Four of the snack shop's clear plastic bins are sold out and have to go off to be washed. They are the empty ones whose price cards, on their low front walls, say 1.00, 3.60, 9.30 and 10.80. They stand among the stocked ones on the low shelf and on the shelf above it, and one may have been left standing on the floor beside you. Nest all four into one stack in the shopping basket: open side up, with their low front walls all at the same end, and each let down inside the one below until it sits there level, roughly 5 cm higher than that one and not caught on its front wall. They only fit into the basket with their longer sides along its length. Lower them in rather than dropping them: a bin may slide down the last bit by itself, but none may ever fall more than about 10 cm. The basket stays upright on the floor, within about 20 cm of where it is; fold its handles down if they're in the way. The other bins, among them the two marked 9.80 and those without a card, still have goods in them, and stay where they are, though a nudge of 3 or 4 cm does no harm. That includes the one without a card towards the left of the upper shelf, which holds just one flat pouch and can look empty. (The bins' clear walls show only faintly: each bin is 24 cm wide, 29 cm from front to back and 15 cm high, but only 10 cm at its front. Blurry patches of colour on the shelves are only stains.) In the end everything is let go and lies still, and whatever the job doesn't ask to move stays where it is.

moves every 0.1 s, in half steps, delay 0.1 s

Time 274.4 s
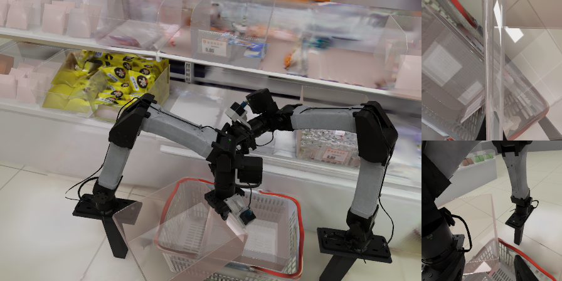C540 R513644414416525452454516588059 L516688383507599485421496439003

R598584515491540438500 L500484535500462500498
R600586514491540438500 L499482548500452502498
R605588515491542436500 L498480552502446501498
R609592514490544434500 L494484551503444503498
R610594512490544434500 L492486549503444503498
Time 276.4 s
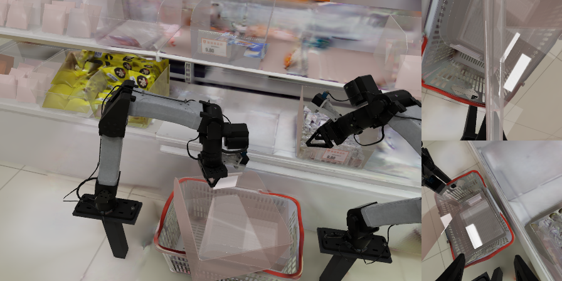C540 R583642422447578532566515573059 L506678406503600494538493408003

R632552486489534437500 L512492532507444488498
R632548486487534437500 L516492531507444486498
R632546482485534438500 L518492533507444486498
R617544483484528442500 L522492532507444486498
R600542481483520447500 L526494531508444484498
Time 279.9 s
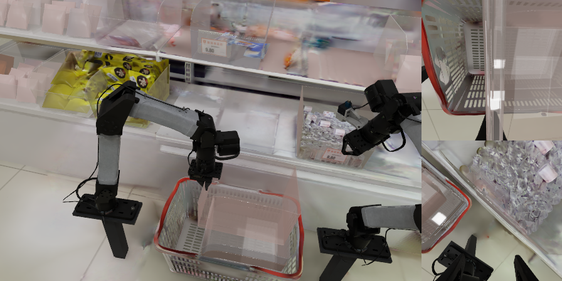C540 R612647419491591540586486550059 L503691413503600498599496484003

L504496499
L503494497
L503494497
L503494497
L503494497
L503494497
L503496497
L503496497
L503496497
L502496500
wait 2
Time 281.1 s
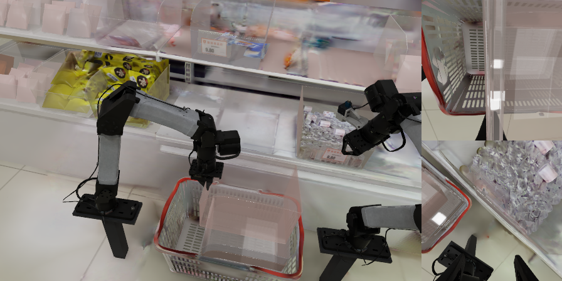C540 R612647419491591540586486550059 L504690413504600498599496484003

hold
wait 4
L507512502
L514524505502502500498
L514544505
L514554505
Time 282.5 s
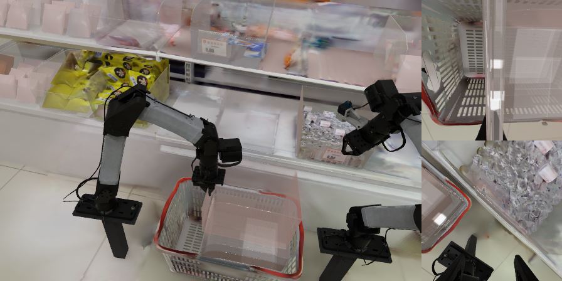C540 R612647419491591540586486550059 L506699413504600498599495484003

L497536503
L492538502
L490538502
L490538502
L490532502
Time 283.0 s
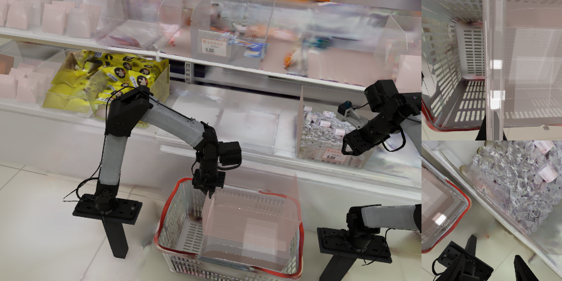C540 R612647419491591540586486550059 L506703413505600498599495484003

L490526502
L490522502
L490520502
L490520502
L488520501
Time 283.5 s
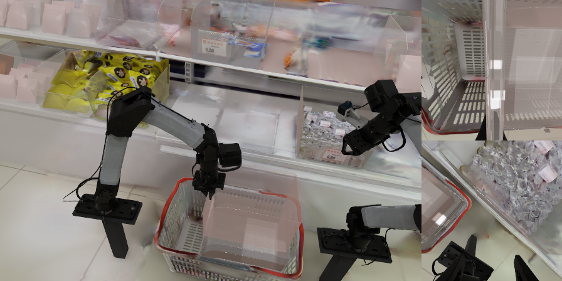C540 R612647419491591540586486550059 L506704413506600498599494484003

L488516501
L492510502
L499504502
hold
hold
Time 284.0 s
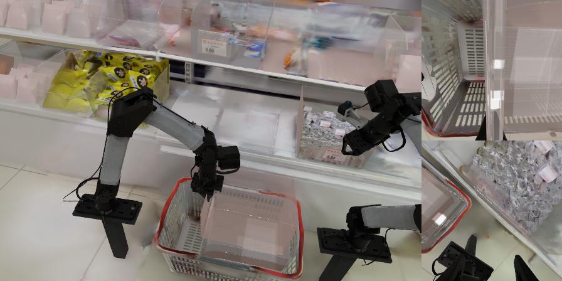C540 R612647419491591540586486550059 L505706413504600498599496484003

hold
hold
hold
L498500507
L497502511
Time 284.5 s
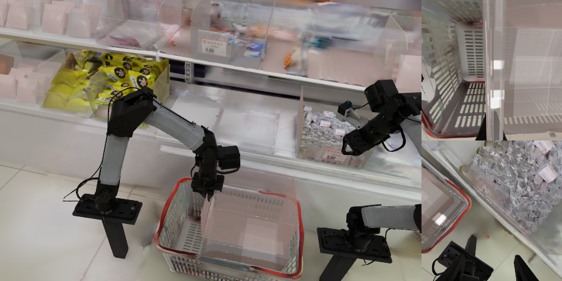C540 R612647419491591540586486550059 L505706414504600498599495484003

L498504519
L500506525
L502508524
L505508519
L507514513
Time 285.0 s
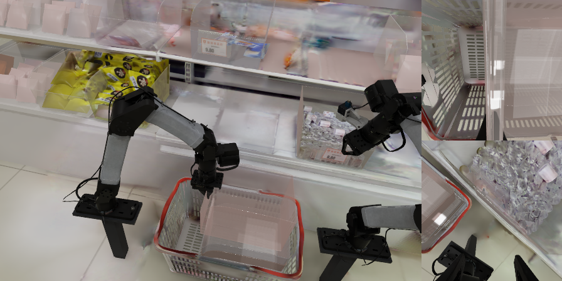C540 R612647419491591540586486550059 L504707417503600498598496482003

L507520511
L512524505
L515528502505496497498
L522526499509494496498
L531524492515494494498
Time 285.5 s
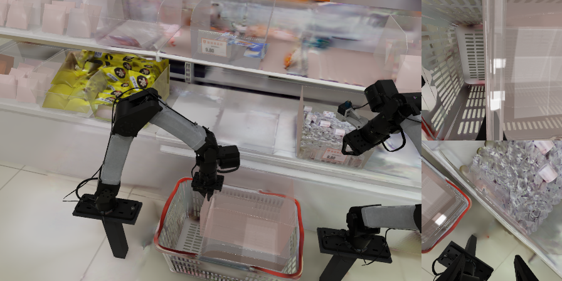C540 R612647419491591540586486550059 L505710416503600497598496481003

L534520489517496494498
L537514491519496493498
L533512494519496493498
L532508494517496492498
L526512496515498492498
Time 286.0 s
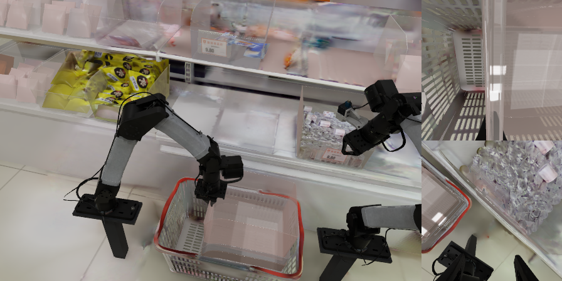C540 R612647419491591540586486550059 L508715414504600506598497482003

L521516495513498493498
L516526496510498491498
L512538497510498489498
L506544499508498490498
L504542499506500490498
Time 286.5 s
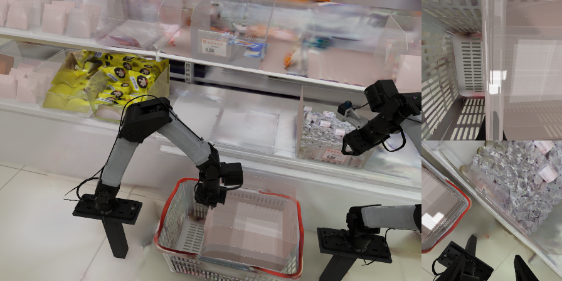C540 R612647419491591540586486550059 L508720414505599511598497482003

L504530499504500493498
L504522501504500493498
L504520501503500495498
L500522502
L500520502
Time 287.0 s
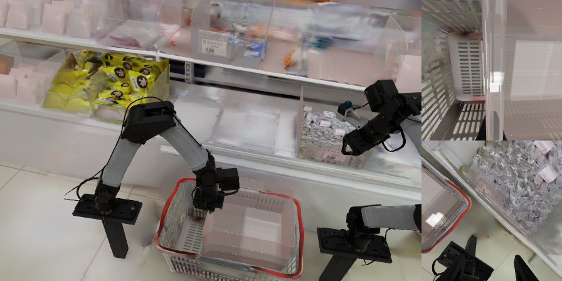C540 R612647419491591540586486550059 L508725414508599511598494483003

L498520500
L498520500
L496524501
L496520501
L496514501
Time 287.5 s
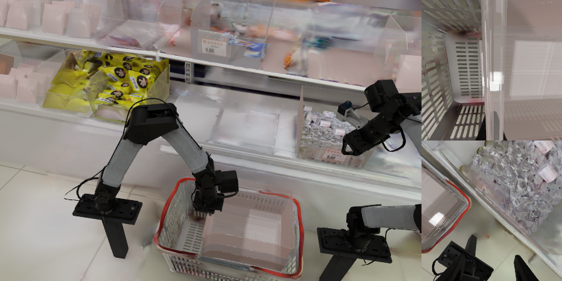C540 R612647419491591540586486550059 L508728414509599511598493483003

L498510500
L496508501
L498506500
L498506500
L496506501
L497506503
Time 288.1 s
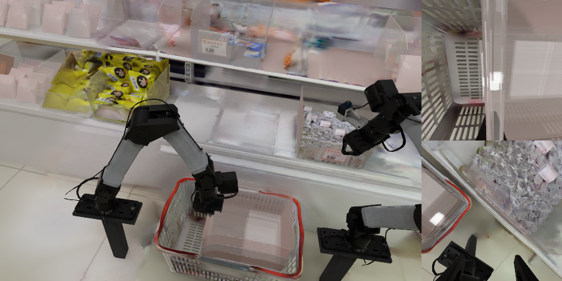C540 R612647419491591540586486550059 L507729414509599511598493483003

L497502503
L497500503
L497500503
L497500503
L497500505
L497500505
L497500505
L497500503
L497500503
hold
L499498502502500501540
L499498502502500501540
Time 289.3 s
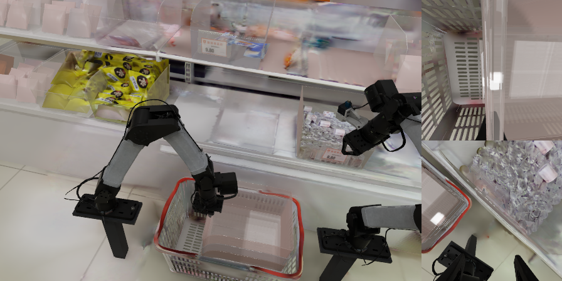C540 R612647419491591540586486550059 L508729414510599512598492482015

L492498500501498504530
L474500494497498511500
L469486491495498514500
L467472492495498514500
L465444492495498514500
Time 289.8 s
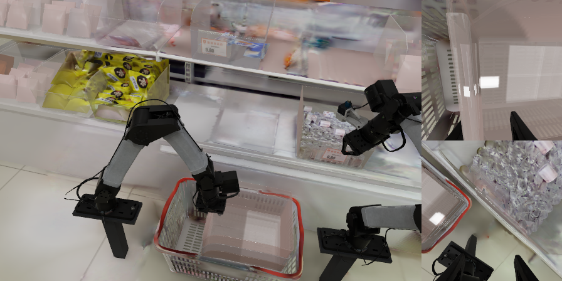C540 R612647419491591540586486550059 L511726415515598515598488482044

L465424490493498514500
L459416492493498514515
L451416494492496516515
L434426500493492520509
L423430505491488523500
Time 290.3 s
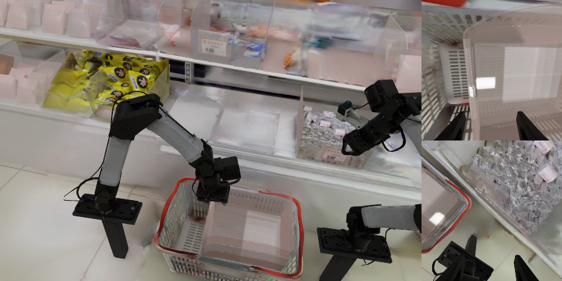C540 R612647419491591540586486550059 L512709416519597515597484481059

L415436515489484521500
L411436522489478521500
L407440523488476519500
L406442519488476517500
L403444518487474515500
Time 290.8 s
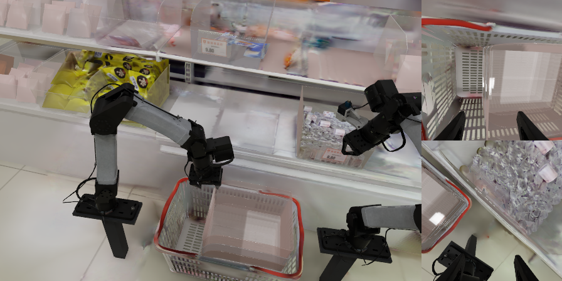C540 R612647419491591540586486550059 L504694422518597517598484490059

L403448516485472516500
L401454514485472516500
L398458513485470514500
L398456511484470512500
L398456511484470510500
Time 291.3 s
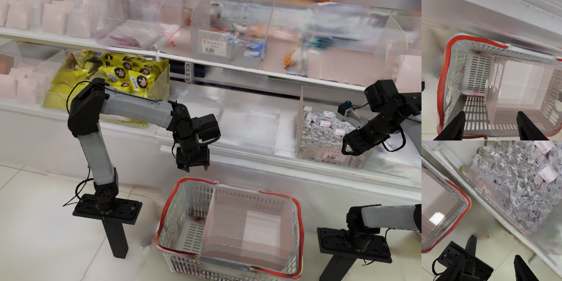C540 R612647419491591540586486550059 L491680431519596520598480507059

L397460507482470511500
L400464504482470511500
L401464500482470509500
L405460499483472506500
L404458497482470502500
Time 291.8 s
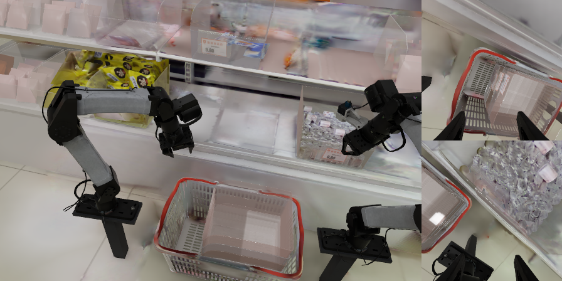C540 R612647419491591540586486550059 L477670438518595524594476525059

L408458496484470502500
L407460492484472500500
L411462489484472500500
L410462487485472498500
L414462484485474498500
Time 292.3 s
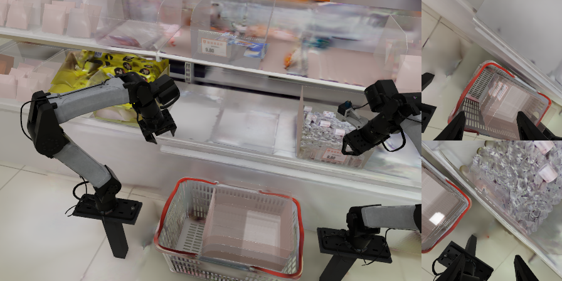C540 R612647419491591540586486550059 L464659443519594530586470541059

L415464482486474495500
L417464479486474495500
L420466476488474493500
L425466473489474490500
L441476469490480492500
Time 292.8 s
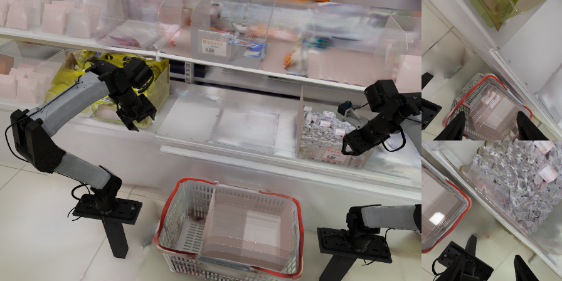C540 R612647419491591540586486550059 L448648447518590540572460557059

L457484467488486493500
L479500466484494496500
L492510469481500497500
L501514469481502497500
L501514471481502497500
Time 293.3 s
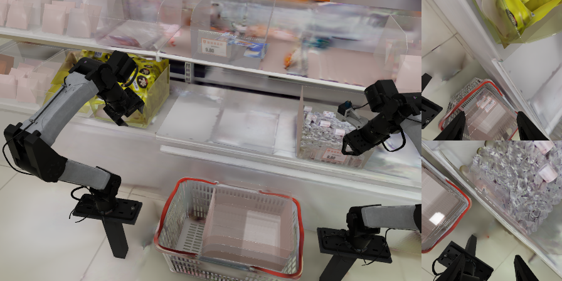C540 R612647419491591540586486550059 L442645447517588543567457560059

L501514471483502496500
L502514473483502496500
L502510475485502498500
L502508483489500499500
L501504489494500499500
